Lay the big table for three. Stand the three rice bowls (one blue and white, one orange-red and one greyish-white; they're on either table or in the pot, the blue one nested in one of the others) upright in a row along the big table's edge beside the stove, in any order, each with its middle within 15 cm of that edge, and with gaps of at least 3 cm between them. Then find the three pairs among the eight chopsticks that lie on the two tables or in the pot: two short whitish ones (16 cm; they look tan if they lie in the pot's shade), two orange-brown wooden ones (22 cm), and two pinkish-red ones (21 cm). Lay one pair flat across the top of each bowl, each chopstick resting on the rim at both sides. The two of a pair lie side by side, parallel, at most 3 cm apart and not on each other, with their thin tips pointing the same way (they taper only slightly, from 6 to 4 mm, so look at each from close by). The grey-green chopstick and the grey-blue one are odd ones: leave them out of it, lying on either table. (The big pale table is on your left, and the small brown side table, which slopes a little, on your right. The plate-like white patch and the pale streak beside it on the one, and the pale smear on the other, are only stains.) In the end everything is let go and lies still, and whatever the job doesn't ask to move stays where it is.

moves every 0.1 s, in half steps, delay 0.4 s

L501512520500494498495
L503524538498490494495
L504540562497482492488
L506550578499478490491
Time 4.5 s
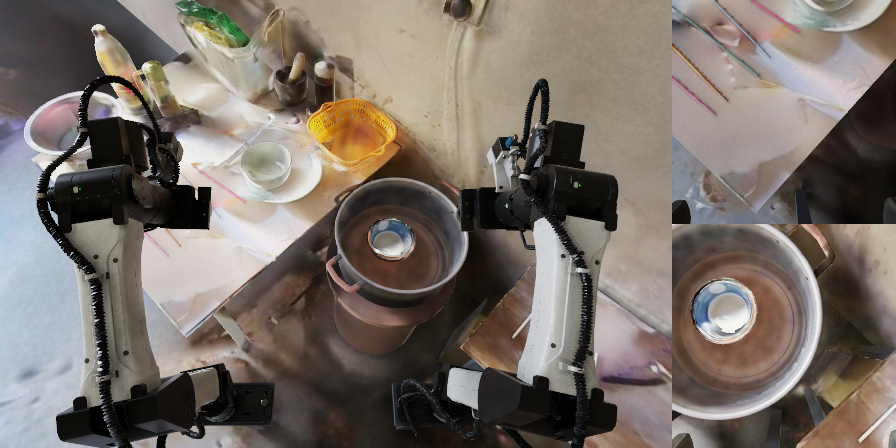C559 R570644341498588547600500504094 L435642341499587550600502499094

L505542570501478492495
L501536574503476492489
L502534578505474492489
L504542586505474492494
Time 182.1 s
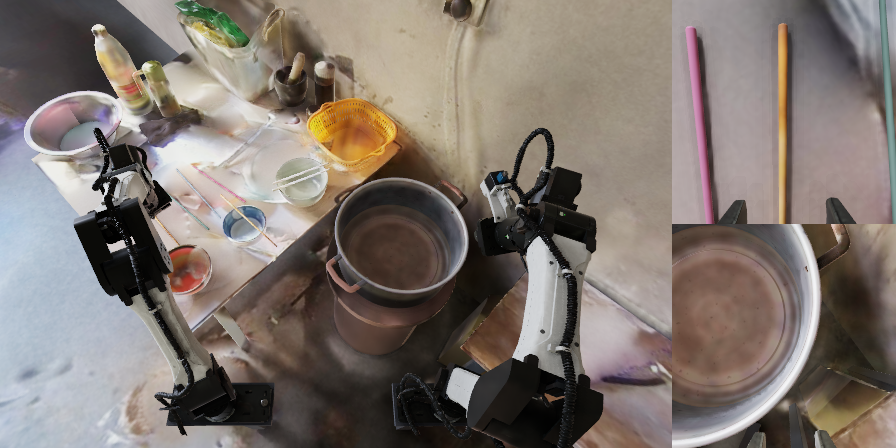C559 R578667344490587549598500520024 L383712384473592529570498571039

L507530485492500497500
L507528485492500497500
L507526485492500497500
L507530485492500497500
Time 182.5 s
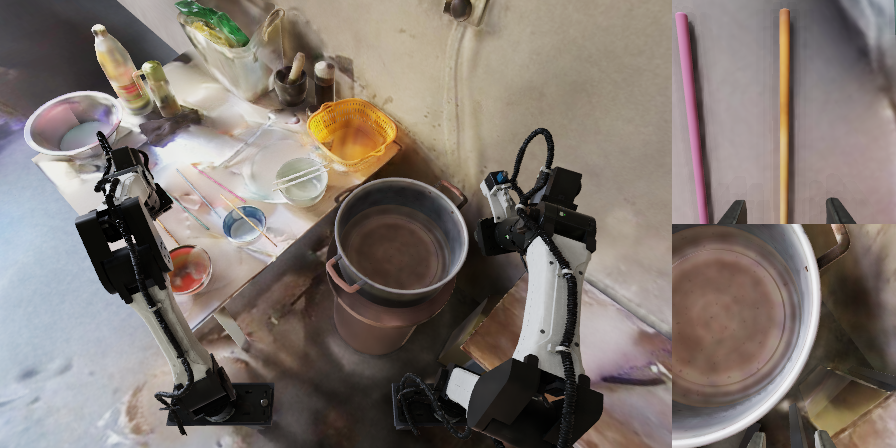C559 R578667344490587549598500520024 L384715384474592527570499571039

L507532485492500497500
L507530485492500497500
L507528485492500497500
L509534483490500497500
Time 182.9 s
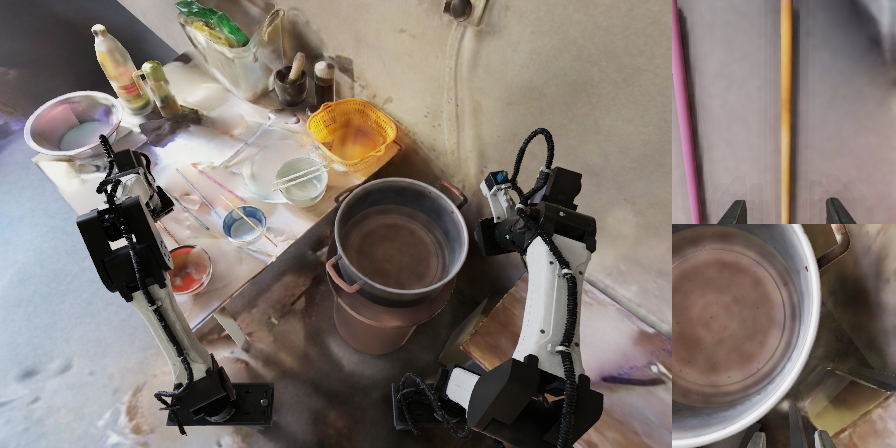C559 R578667344490587549598500520024 L384718383474593526570500571039

L509538483490500497500
L500500500500500500500
hold
hold
hold
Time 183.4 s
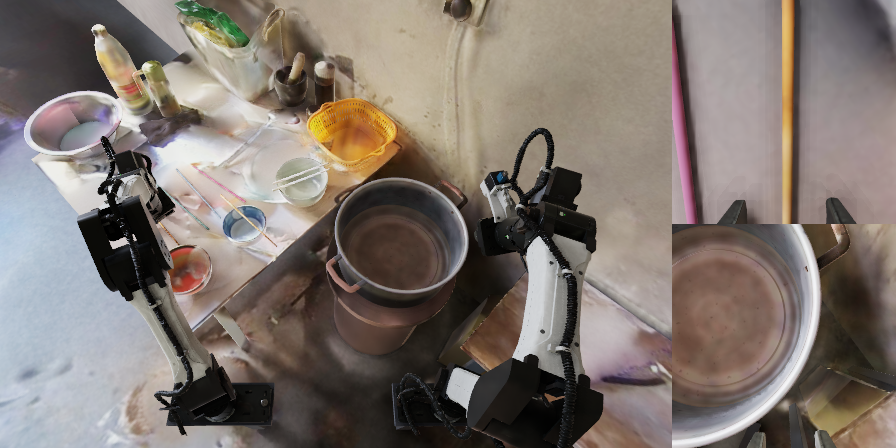C559 R578667344490587549598500520024 L384719383474593525570500571039

L502508498
L502514496498500498500
L504514496
L504518496
L506522494494500496500
L505522492494500496461
L505522492494500496461
L505522492494500496485
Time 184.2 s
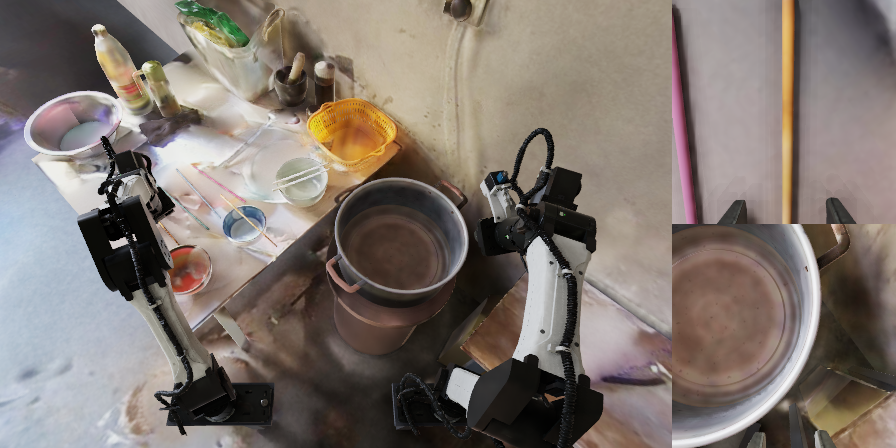C559 R578667344490587549598500520024 L384719383474593525570500571039

L507522491494500496500
L507522491494500496500
L507522491494500496500
L507522491494500494498
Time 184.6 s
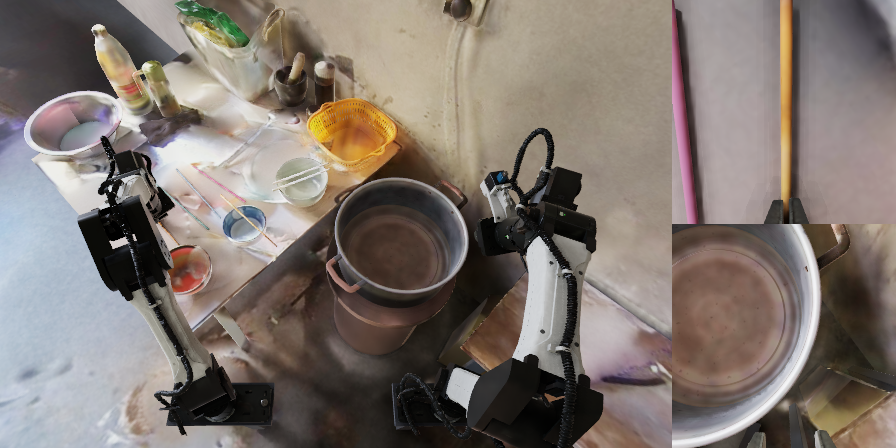C559 R578667344490587549598500520024 L383719383473593525570501571004

L507522491494500496498
L507522491494502496498
L507522489494502496498
L507522489494502496498
L507522489494502494498
L507522489494502496498
L509522489494502496498
L509498489494502496498
L509474489494502494498
L509436489494502496498
L509400489496502496498
L521366486
L535342479
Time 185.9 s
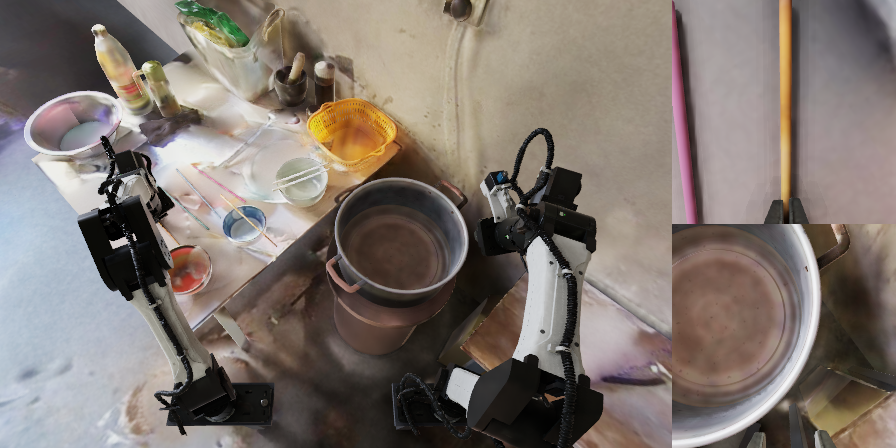C559 R578667344490587549598500520024 L383719383473593525570501572004

L535362479
L557378478
L576404470502500500498
L592418463
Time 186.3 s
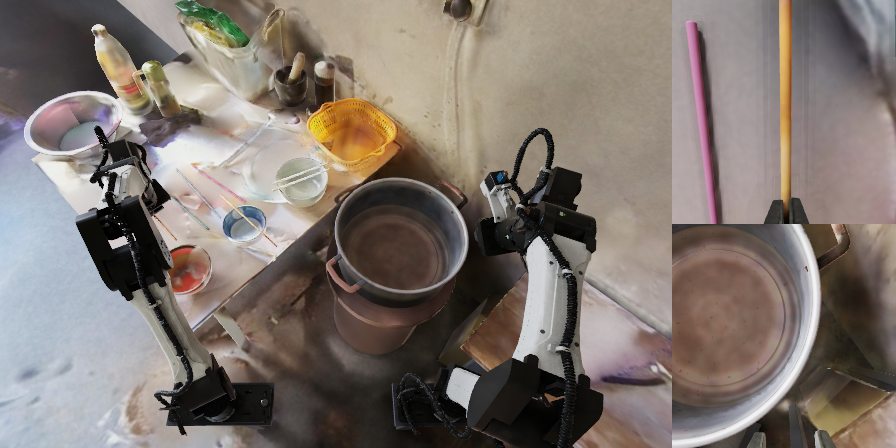C559 R578667344490587549598500520024 L383712384474594523570502572004

L572434465
L568444465502498502498
L570454463
L583458460504496504498
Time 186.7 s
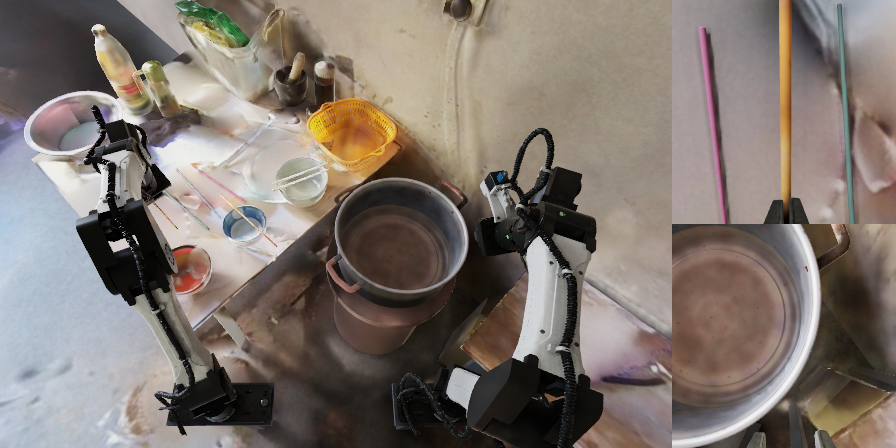C559 R578667344490587549598500520024 L390698384475594524571500571004

L570452473506498504498
L569448477510496503498
L565448479512494505498
L576454472512494505498
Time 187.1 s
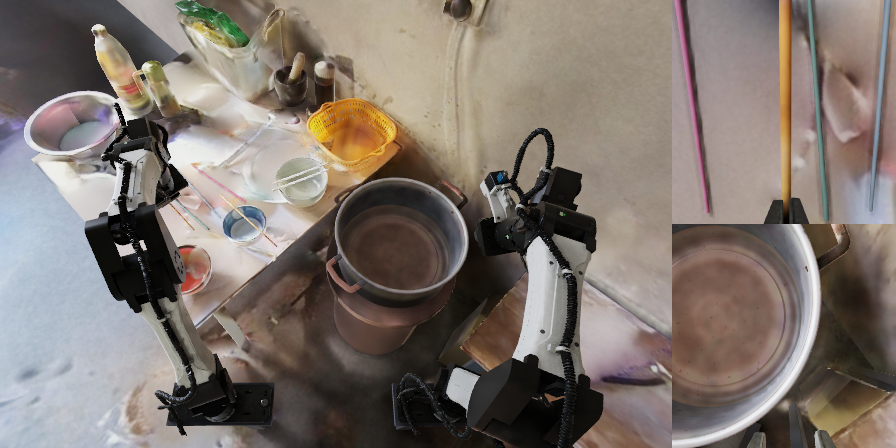C559 R578667344490587549598500520024 L400695381476594523571501571004

L563454479512496505498
L563456483516496503498
L563462483516494503498
L571468479516494503498
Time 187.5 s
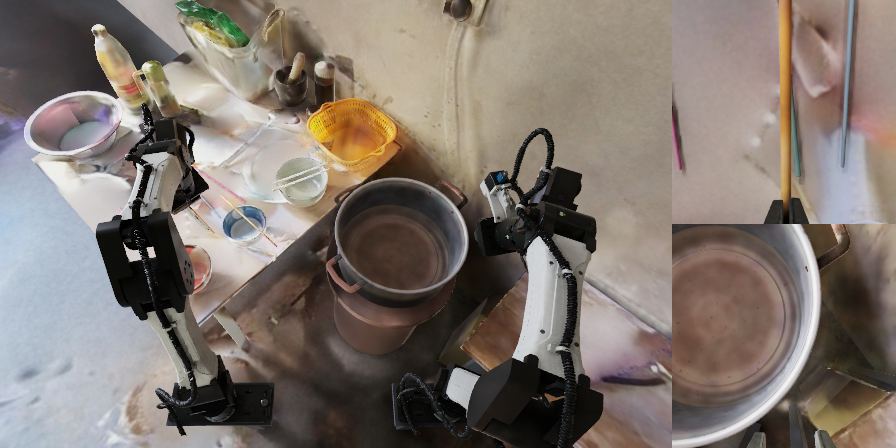C559 R578667344490587549598500520024 L414693378476594523571501570004

L559466486516496503498
L547472489516496503498
L533476490516494503498
L529480488514494503498
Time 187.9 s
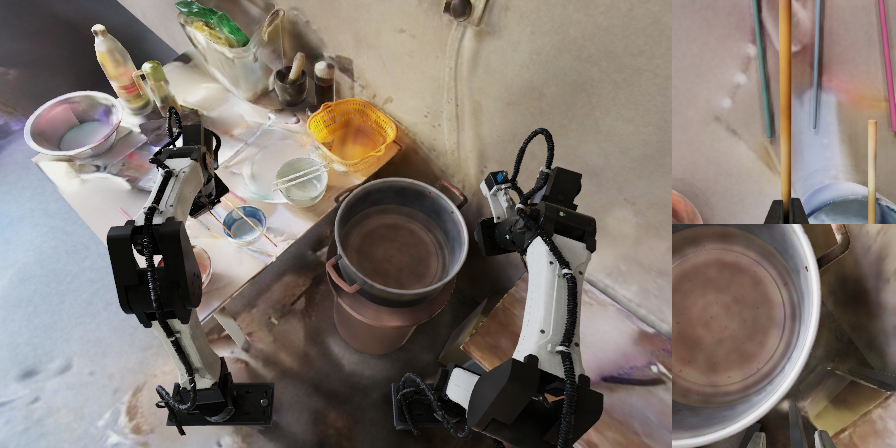C559 R578667344490587549598500520024 L426693376476594525571500570004

L529478492514496503498
L526472494516498503498
L518468495516498503498
L514468493514498503498
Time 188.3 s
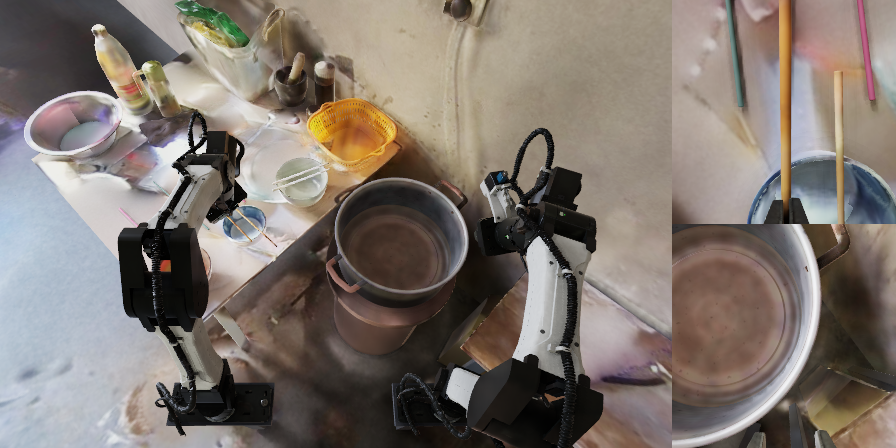C559 R578667344490587549598500520024 L434695375476593527571498570004

L512468495514498501498
L514470493512498501498
L514470493512498501498
L512468493512500503498
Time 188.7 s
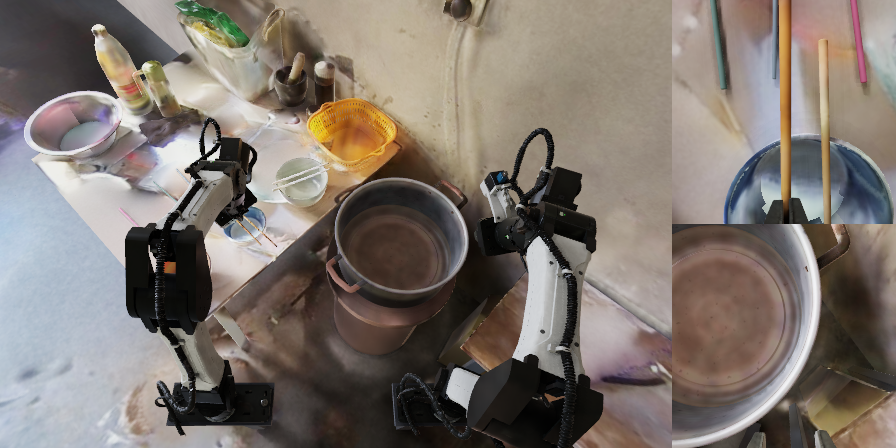C559 R578667344490587549598500520024 L440697374476593528571497570004

L506466494510500503498
L500464494510500503498
L498462494510498503498
L498462494510498503498
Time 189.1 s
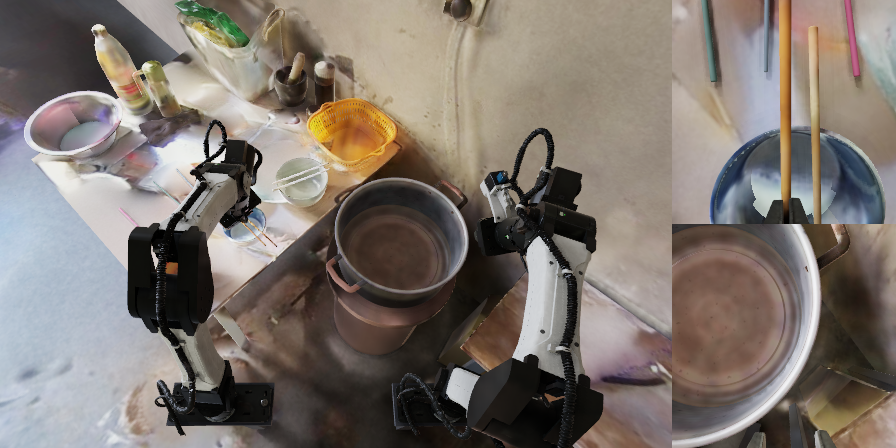C559 R578667344490587549598500520024 L442698374476593529570496571004

L498462494510500503498
L498462494510500503498
L498462494510500503498
L498462494510500501498
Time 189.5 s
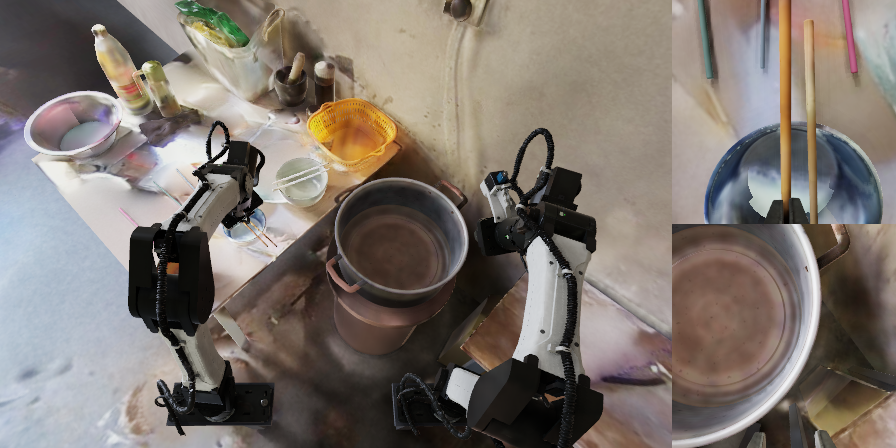C559 R578667344490587549598500520024 L443698373476593529570496571004

L498462494510500501498
L500464494510500501498
L500464494510500501498
L500462494510500501498
L497464492510500501498
L497464492510500501498
L499464492508500501498
L500464494508500503498
L498464494508500501498
L498464494508500501498
L500464494508500501498
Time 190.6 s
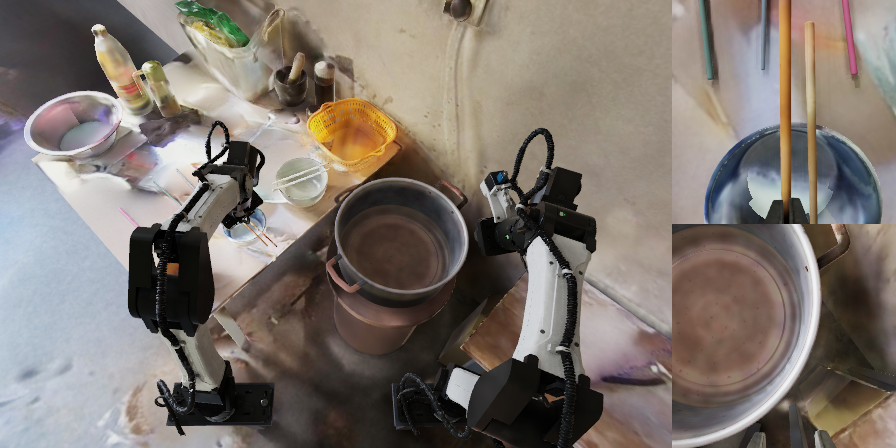C559 R578667344490587549598500520024 L443698374476592530570495571004

L500464494508500501498
L498464494508500501498
L498464494508500503498
L500464494508500503498
L500464494508500501498
L500464494508500501498
L499470492508500503498
L499476492506498504498
L499476492506498504498
L499482492504498504498
L499488492504496504498
L499488492
L499494490500498504498
L497500488
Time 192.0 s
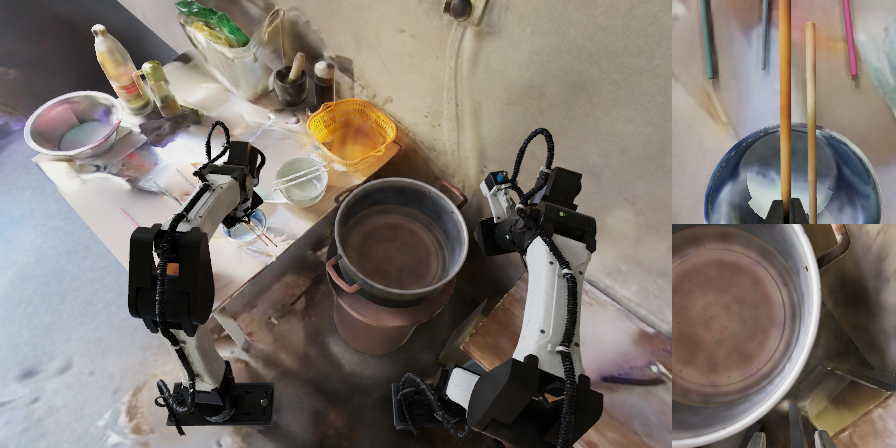C559 R578667344490587549598500520024 L443698374475592530569495572004

L497500488
L497506488496500504498
L497510488496500504498
L497514488494500504498
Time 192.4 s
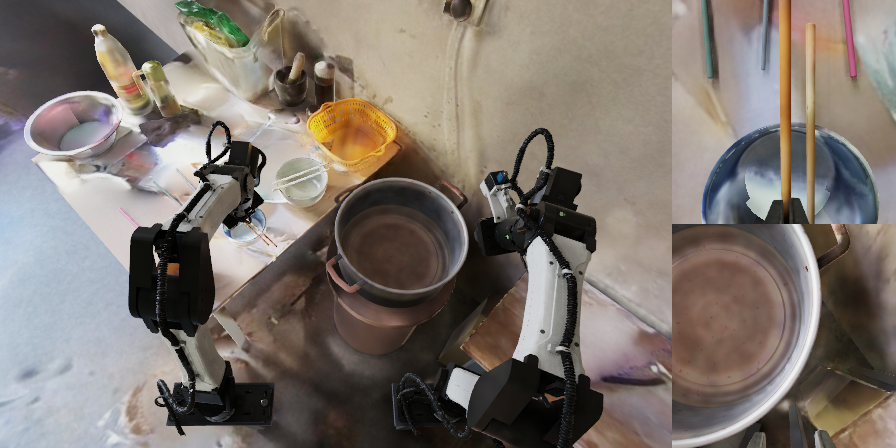C559 R578667344490587549598500520024 L443698374475592530568495573004

L497518488492500505498
L497520486492500505498
L497518486492500505498
L497516488494500504498
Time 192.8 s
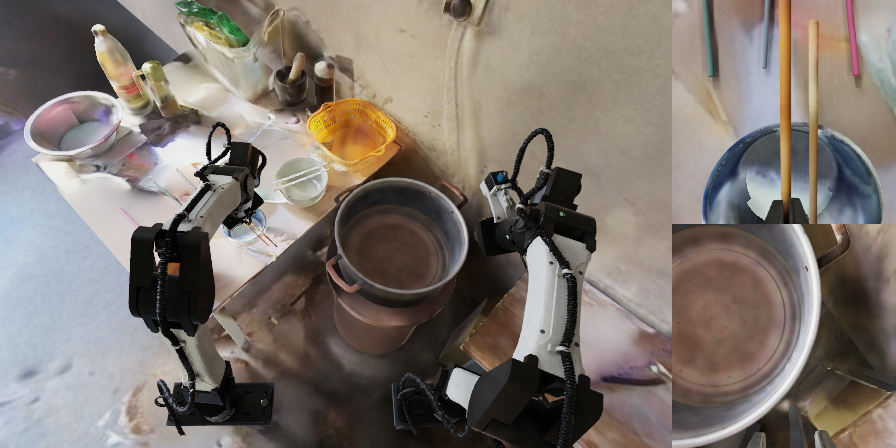C559 R578667344490587549598500520024 L443699373475592530568495573004

L497516486492500505498
L497518486492500505498
L497518486492500505498
L500500500500500500498
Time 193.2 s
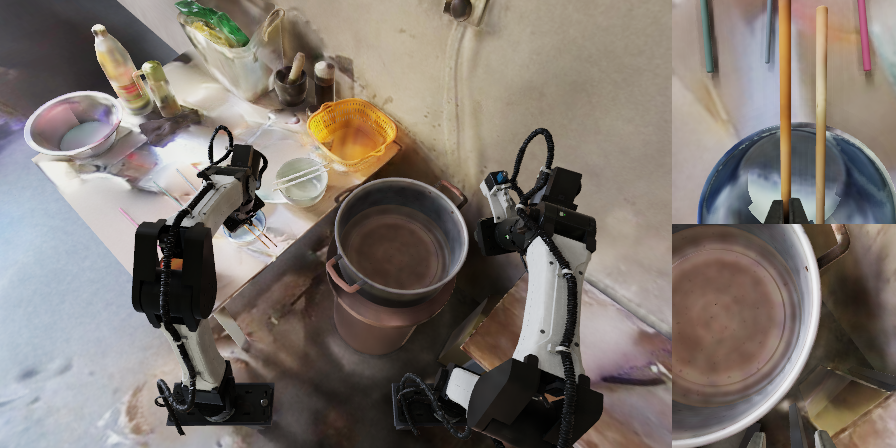C559 R578667344490587549598500520024 L443702373475593527568498573004

hold
hold
hold
L500500500500500500514
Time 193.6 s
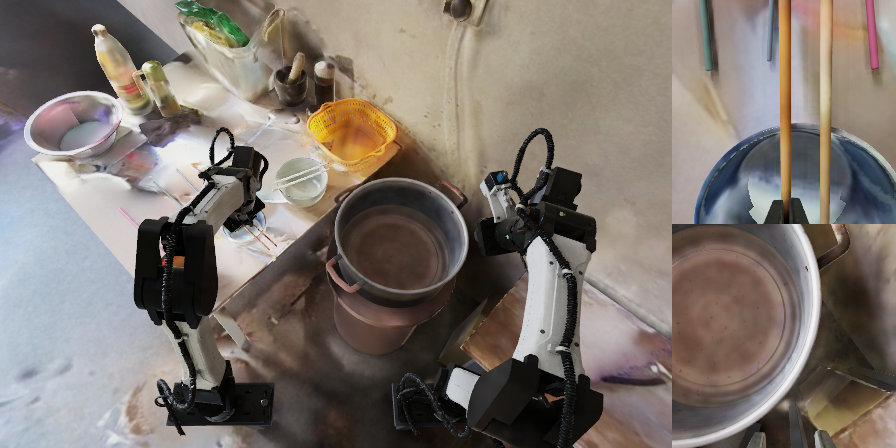C559 R578667344490587549598500520024 L443704373474593525568499573004

L500500500500500500513
L500500500500500500510
L500496498
L500494498
L500494498
L500476500506500500500
L500458502512500499500
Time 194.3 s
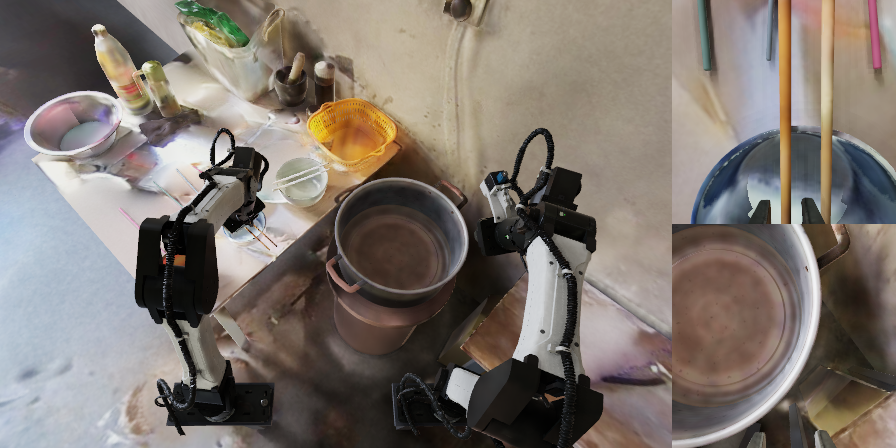C559 R578667344490587549598500520024 L443704373474593525568500573016

L500440504516500499500
L500424506522500498500
L484402529522498500505
L468388554520496503505
L453406572517494507510
L441444568507492510508
L439496546493494513500
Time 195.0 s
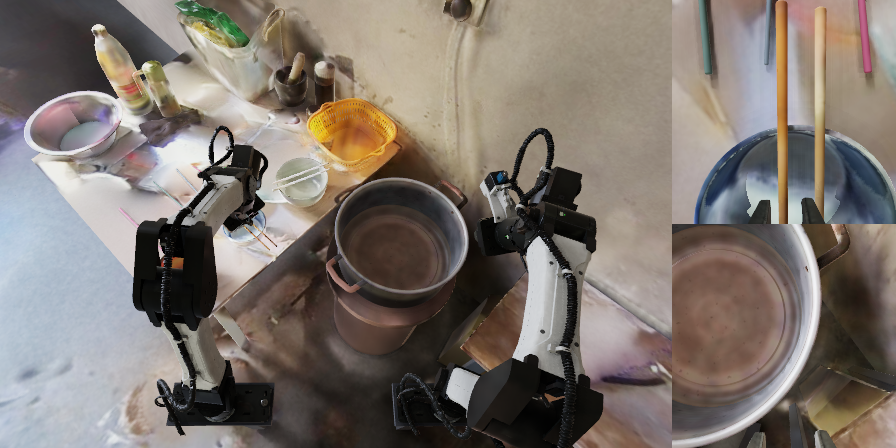C559 R578667344490587549598500520024 L443701374474592528568497573017

L441518542487496513507
L441508546491498513507
L440492554497498514500
L440500554499498514505
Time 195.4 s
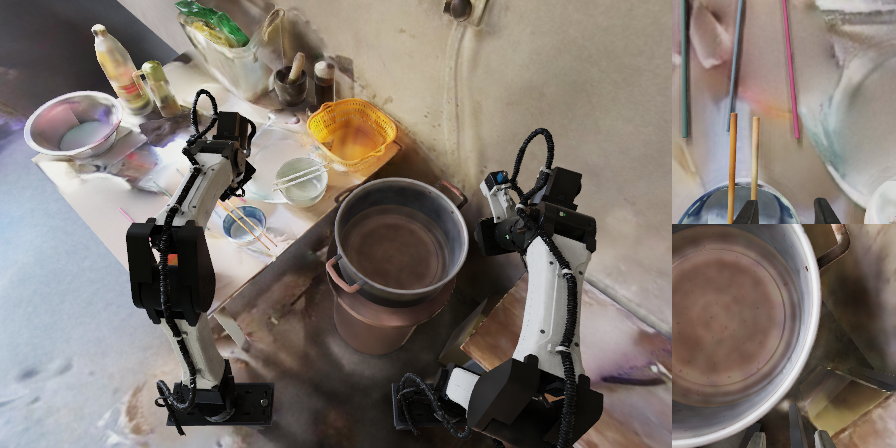C559 R578668344490587549598500520024 L438686389473587541565485575028

L440514552499496514505
L443528548497496512500
L443536550497496512500
L445536550499498512500
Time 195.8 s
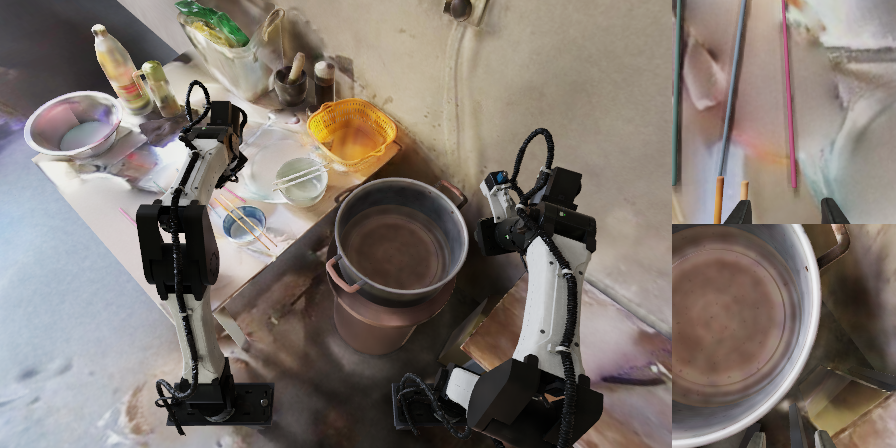C559 R578668344490587549598500520024 L432689398469587539563488577034

L449534548501498512500
L460520535501500510500
L462512535505500510500
L464504535505500510500
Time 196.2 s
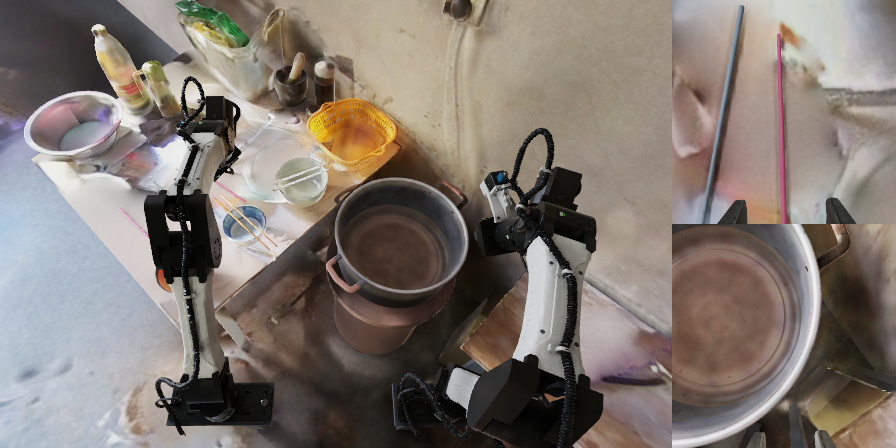C559 R578668344490587549598500520024 L424695408465585539560489579039

L464504535507500510500
L466506531505500510500
L469508520503500510500
L471504520503500510500
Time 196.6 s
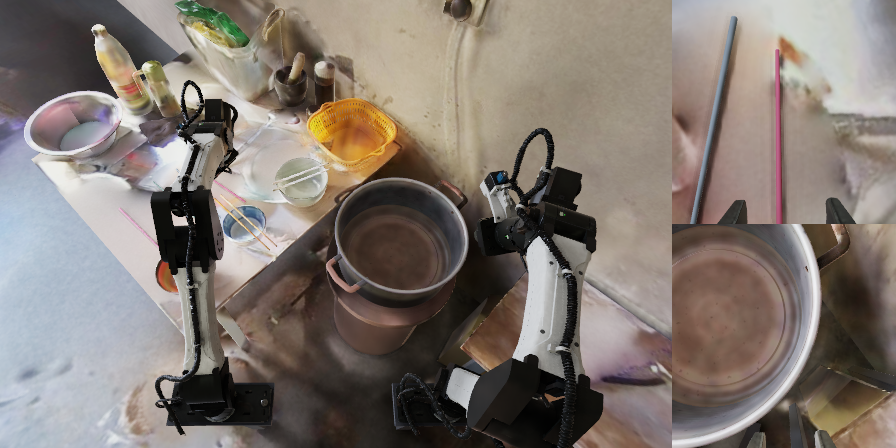C559 R578668344490587549598500520024 L420701414463585537560491580039

L473500520503500508500
L471498520503500508500
L471500518503500508500
L473504510501500508500
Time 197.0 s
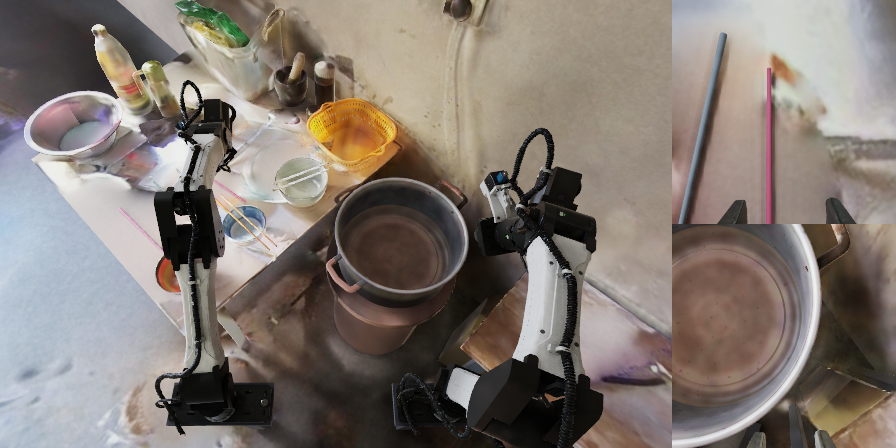C559 R578668344490587549598500520024 L418704417461584538559491580039

L474502506499500508500
L478496506501500508500
L480492505500500506500
L480490503500500506500
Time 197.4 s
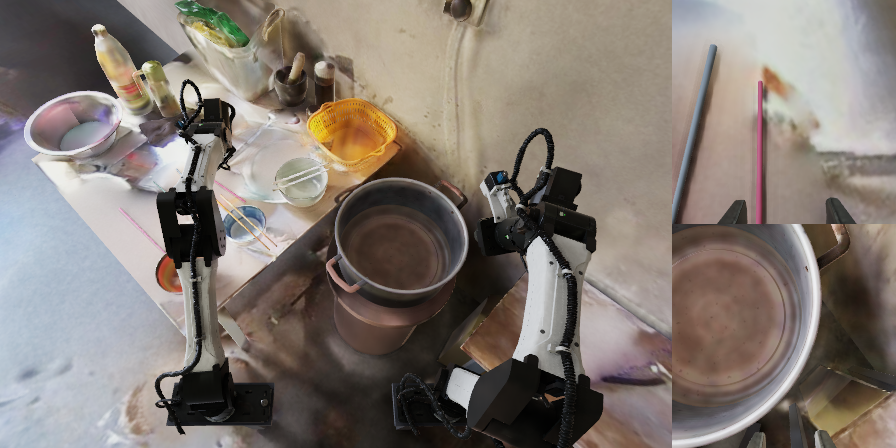C559 R578668344490587549598500520024 L417705420460583540559490580039

L480492503500500506500
L480494501498500506500
L480496501498500506500
L480496499498500506500
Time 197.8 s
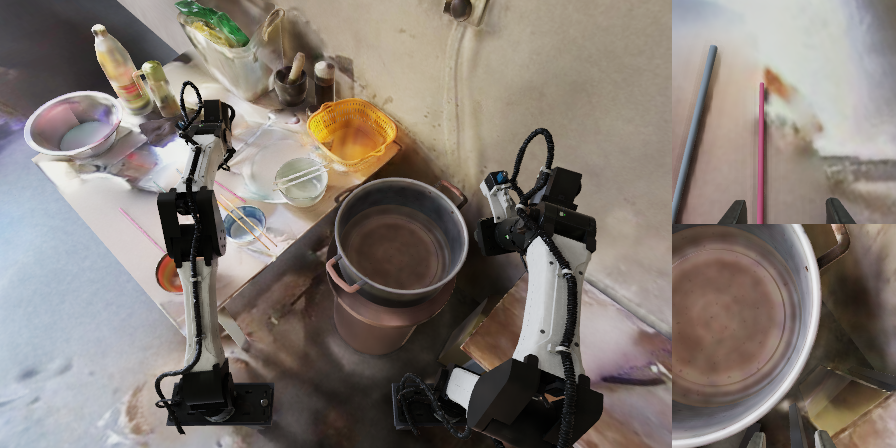C559 R578668344490587549598500520024 L416706420460583539559490580039

L482498497498500506500
L482498497496500506500
L482498497496500506500
L482498497496500506500
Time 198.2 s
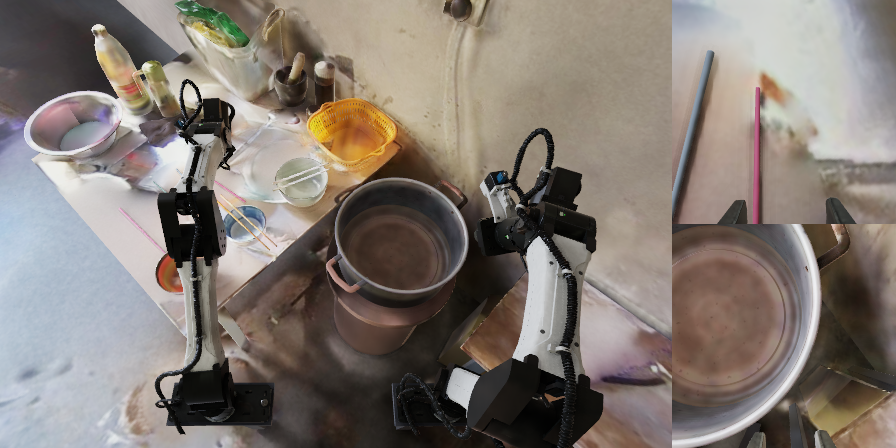C559 R578668344490587549598500520024 L416705421460582540559489580039

L482498495496500506500
L482500495496500506500
L484500495
L486500495
L488500495
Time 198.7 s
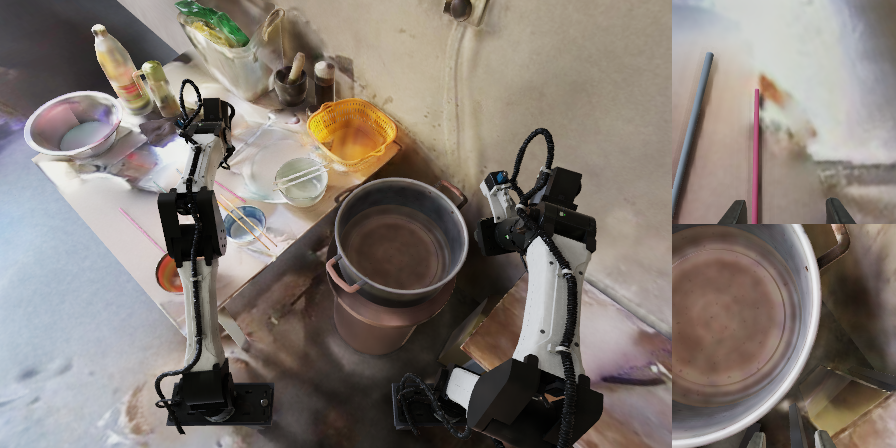C559 R578668344490587549598500520024 L416705422459582541559489580039

L488502497
L488502497
L488500497
L488500497
L488498497
L488498497
L488498497
L488500497
L487504493
L485510489
L485514487494500504500
L485514487494500504500
L483504491
L485508489
